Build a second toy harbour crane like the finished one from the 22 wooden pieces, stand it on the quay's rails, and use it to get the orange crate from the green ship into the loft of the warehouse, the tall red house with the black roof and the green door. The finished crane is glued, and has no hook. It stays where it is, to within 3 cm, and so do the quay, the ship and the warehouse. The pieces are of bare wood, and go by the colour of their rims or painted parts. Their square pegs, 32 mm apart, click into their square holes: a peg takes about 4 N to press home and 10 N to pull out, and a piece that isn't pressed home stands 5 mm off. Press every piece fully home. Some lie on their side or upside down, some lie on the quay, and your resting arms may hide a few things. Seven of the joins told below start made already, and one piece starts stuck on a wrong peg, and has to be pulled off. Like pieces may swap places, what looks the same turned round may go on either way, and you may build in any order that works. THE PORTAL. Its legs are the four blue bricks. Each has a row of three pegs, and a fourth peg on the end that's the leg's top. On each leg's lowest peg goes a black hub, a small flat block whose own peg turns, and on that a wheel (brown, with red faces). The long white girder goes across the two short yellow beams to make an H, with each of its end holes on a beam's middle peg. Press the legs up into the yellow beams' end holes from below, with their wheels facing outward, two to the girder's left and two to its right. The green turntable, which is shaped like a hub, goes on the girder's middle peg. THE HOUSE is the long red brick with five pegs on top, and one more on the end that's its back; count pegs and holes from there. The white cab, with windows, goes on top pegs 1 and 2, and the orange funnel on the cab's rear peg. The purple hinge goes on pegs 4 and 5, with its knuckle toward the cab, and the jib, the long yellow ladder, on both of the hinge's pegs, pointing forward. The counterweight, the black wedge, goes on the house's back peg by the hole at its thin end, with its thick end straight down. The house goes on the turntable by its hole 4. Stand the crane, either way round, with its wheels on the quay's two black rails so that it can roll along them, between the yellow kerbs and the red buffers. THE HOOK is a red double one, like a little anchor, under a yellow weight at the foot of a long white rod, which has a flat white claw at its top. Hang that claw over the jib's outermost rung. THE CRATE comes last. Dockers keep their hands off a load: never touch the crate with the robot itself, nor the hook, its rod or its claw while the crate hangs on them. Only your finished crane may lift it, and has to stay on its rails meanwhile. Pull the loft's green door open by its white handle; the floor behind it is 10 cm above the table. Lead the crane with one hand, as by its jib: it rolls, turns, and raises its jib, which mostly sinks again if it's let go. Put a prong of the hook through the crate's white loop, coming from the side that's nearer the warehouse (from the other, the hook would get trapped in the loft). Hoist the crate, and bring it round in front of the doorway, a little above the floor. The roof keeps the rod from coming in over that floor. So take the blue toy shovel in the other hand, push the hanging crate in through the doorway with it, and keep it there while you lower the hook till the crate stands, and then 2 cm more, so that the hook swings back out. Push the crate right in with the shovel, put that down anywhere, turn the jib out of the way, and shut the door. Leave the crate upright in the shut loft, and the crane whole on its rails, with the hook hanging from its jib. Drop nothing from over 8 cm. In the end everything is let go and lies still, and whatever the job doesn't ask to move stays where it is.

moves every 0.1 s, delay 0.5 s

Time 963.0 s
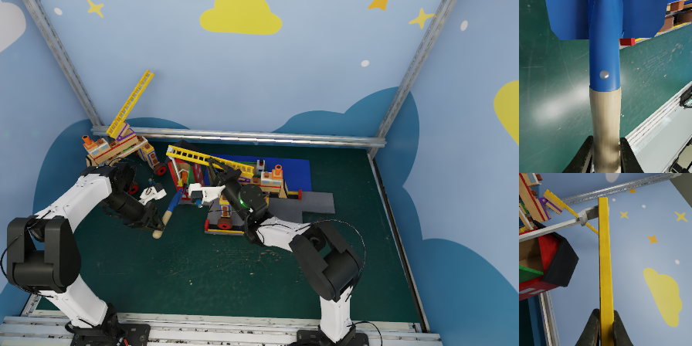C551 R470656384437475574533406496010 L433700350557581489578442479024

R498499499
R499499499
R499499499
R498499499 L500500503
R499499499 L501500506
R499498499 L501500508
R498498499500499502500 L501500511
R498497499 L501500513
R498496499500499504500 L501500514
R498494499500499505500 L501500510
R497493498500499506500 L501500508
R497492498500498508500 L500500506
R497491498500498509500 L500500506
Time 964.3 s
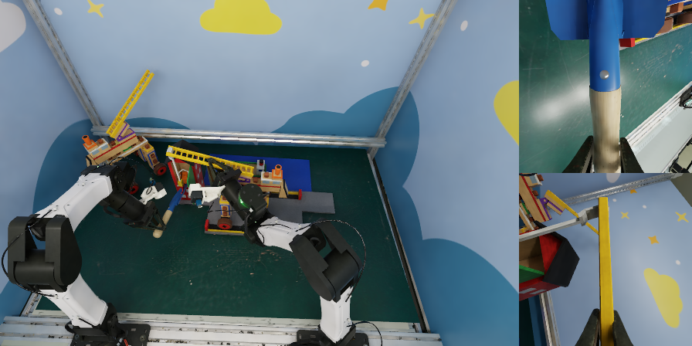C551 R470656383437475574532405496010 L433700350557581489578442479024

R496490498500498509500 L499500496
R495490498501498509500 L497500487
R495491498501498509500 L495500477
R494491497501497509500 L494498471
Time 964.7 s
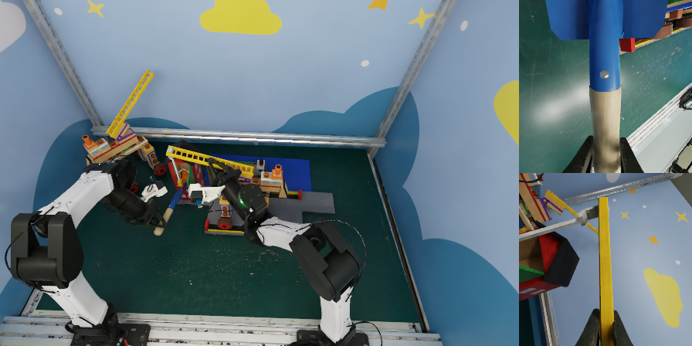C551 R470656383437475574532405496010 L433701352557581489578442479024

R494491497501497508500 L493496470
R493492497501497508500 L491496472
R493492497501497507500 L492498482
R493493497502497507500 L493499484
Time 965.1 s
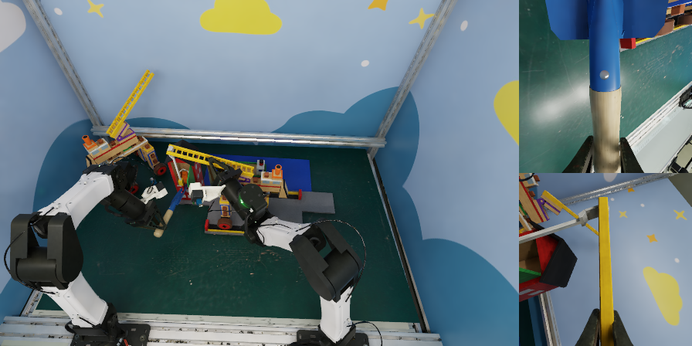C551 R471656384438474574535406497010 L433701350557581487578441480024

R493493498502497507500 L493500485
R493493497502497507500 L493500483
R493493497502497506500 L493499487
R493494497502497506500 L494499489
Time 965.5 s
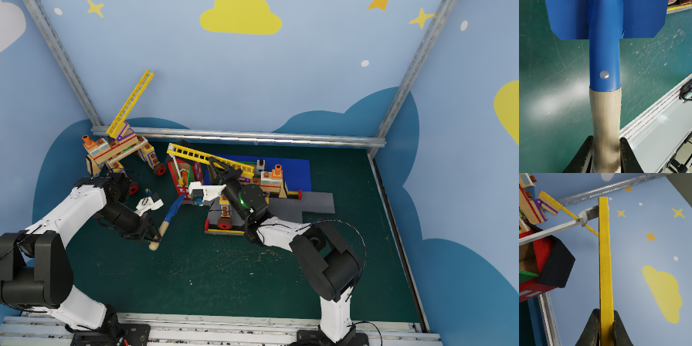C551 R471655384438473574536407497010 L432700339558581488578441480024

R492494497502497506500 L494500491
R493494497502497506500 L494501490
R493494497502497506500 L494500490
R493494497502497506500 L494500490
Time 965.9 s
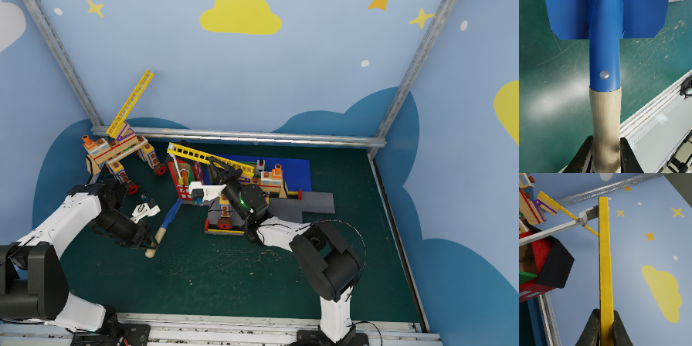C551 R471655384439473574537407497010 L431700334558581488578441480024

R493494497502497506500 L494500490
R493494497502497506500 L494501493
R493494498501498505500 L495501496
R494495499501498504500 L495501498
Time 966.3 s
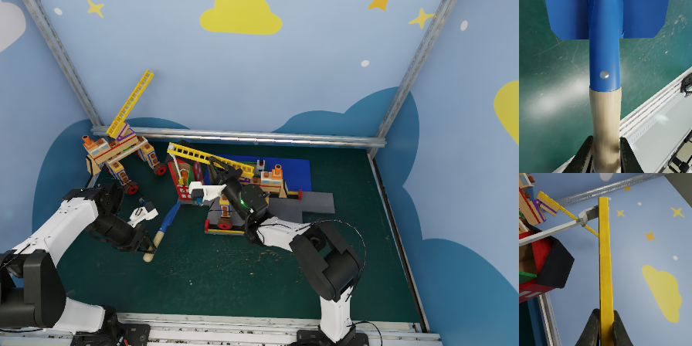C551 R471655384439473574537407497010 L430700331558581488578441479024

R495496499 L495501499
R494497498 L495501499
R494497498 L495501499
R494498498 L495501499
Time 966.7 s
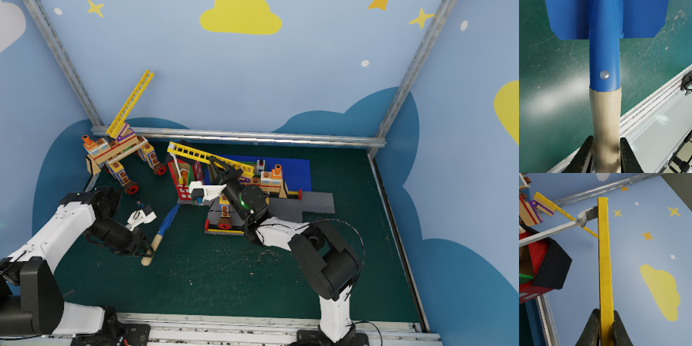C551 R471655384439471574539408496010 L430700329558580488578441479024

R494498498 L495501499
R494498498 L496501499
R494498498 L497501499
R494498498 L498501499
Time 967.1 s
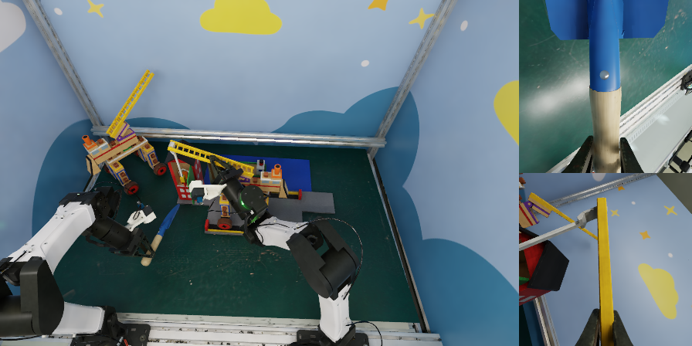C551 R472654384440469574542409495010 L430700329558580488578441479024

R494498498
R495498498
R497499498
R497499498
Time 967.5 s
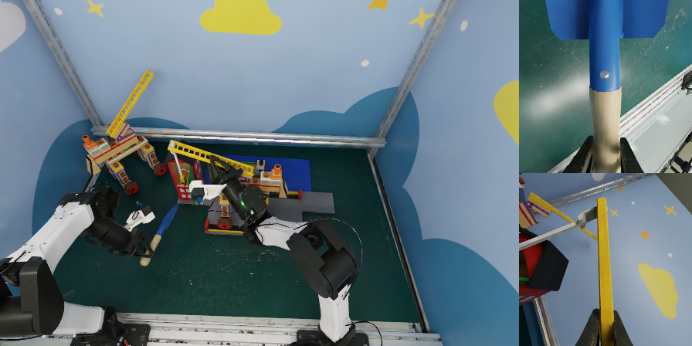C551 R472654384440469574542409495010 L429700329558581489578441478024

R498499499
R498499498
R498499498
R498499498
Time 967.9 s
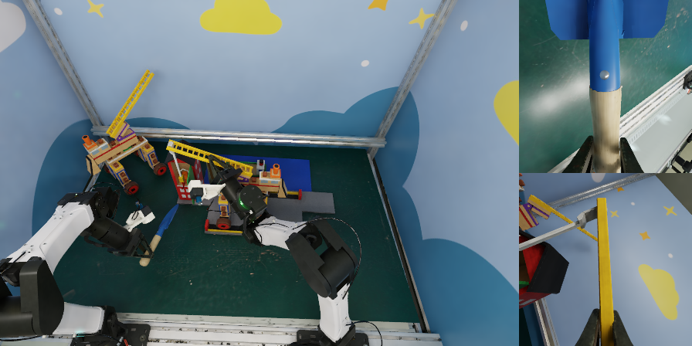C551 R471654384440468574542410496010 L429700328558581489578441478024

R498499498
R498499498
R498499498
R498499498
R498499499
R498499499 L498504499499500504490
R498499499 L495507497499500509490
R498499499 L492511496499500514490
R499498499 L490513497499499517490
L490515499500499519490
L489516501501499520490
R500499499 L488516502503499520490
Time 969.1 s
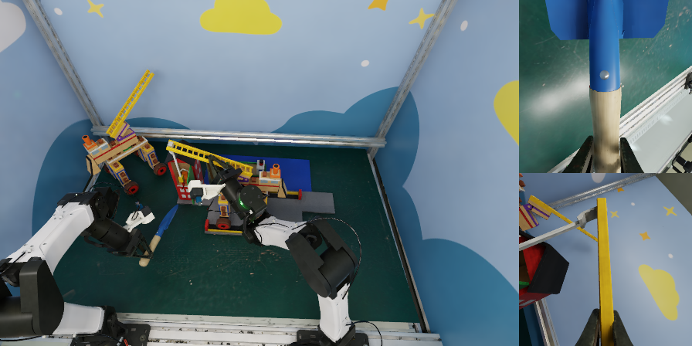C551 R471654384440468573542410496010 L428701328556582488579443478024

L488516504504499520490
R499500497500497499500 L488516505505498520490
R498500496500496499500 L489516506507498520490
R498501494500493499500 L489517508508498520490
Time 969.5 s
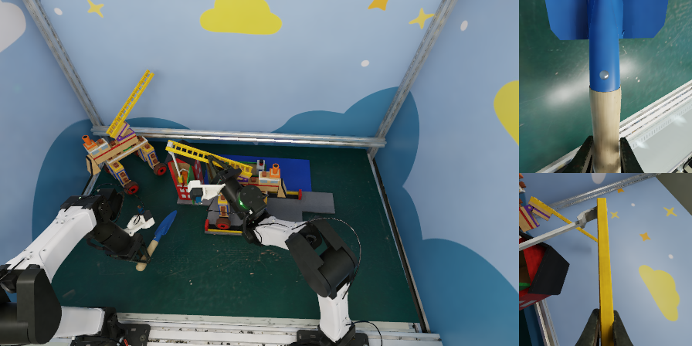C551 R470654384440468573542410496010 L425704326543589487586455477024

R499501493500492498500 L489518509510498520490
R500502491500490498500 L490522511511497519490
R502503490501489497500 L491527512512497517490
R504503487501486497500 L493523514510497512490
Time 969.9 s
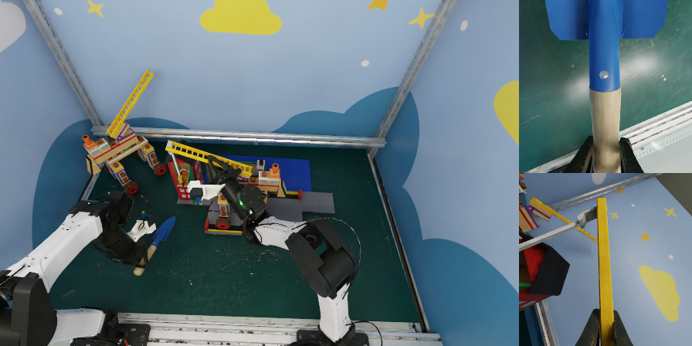C551 R470654384439468573542410496010 L423708324528595488592470475024

R506504485501485496500 L496518516509496507490
R511504484501485496500 L498513518508496504490
R514504484501485496500 L500513515506497503490
R519504485501487496500 L500514512505498502490
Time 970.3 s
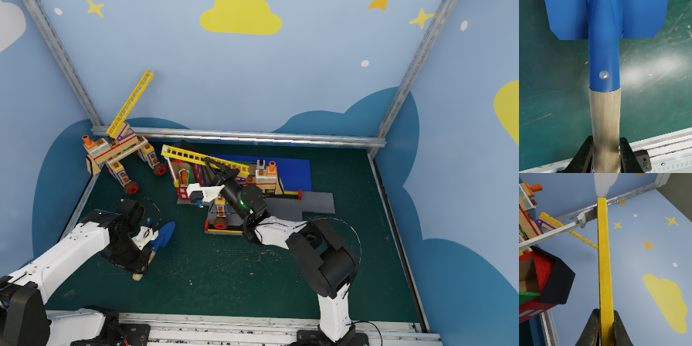C551 R467654381432468566542409500010 L421715322508599493595490471024

R524504487501489496500 L501514510504499502490
R531504490500493497500 L501514510504499502490
R536504494500496497500 L501514510503499502490
R540504498 L501510510503499502490
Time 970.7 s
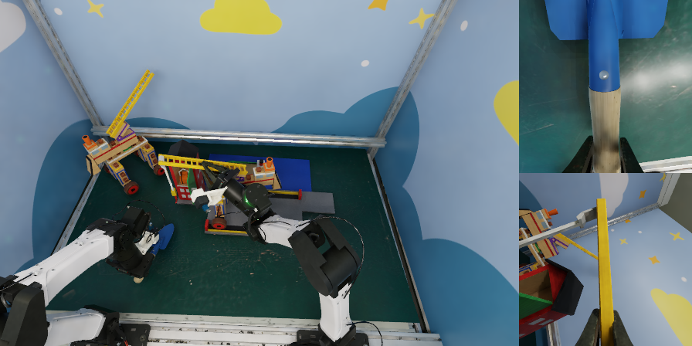C551 R466655378421470554540408506010 L419720323502600498596497472024

R541504501500503498500 L502506510503499502490
R541504505499507498500 L502503510503499502490
R541504508499511498500 L501503509503498502490
R539504512499515499500 L501503508503498502490
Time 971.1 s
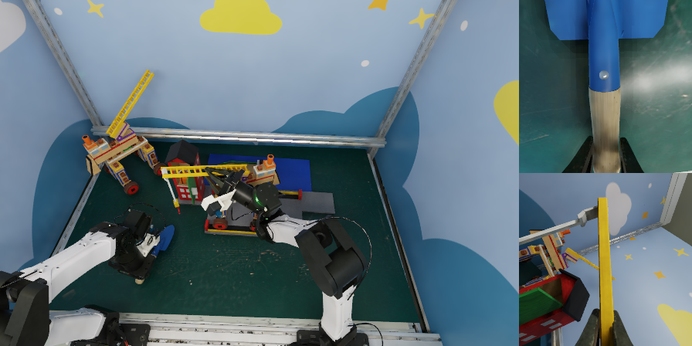C551 R470655373413471540536407510010 L419724323502600499596498472024

R538503515499519499500 L501502508503498502490
R535504520499523499500 L501502507502498502490
R534504523499527498500 L500502506
R531505527499530498500 L500502506
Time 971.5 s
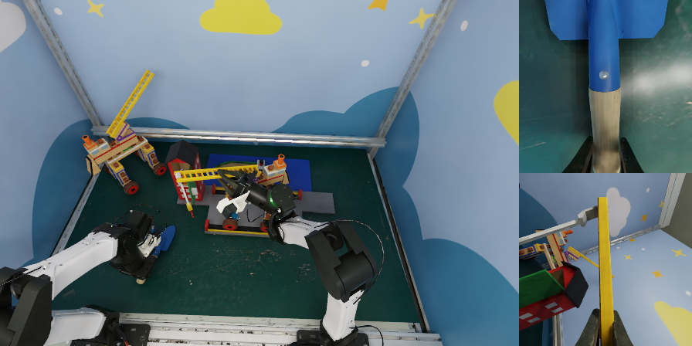C551 R479656372412472538534407511010 L419726324502600500596498472024

R529506529499532497500 L500502506
R526507531499533496500 L500502506
R526508532499534495500 L500502506
R525509532498535494500 L501502506
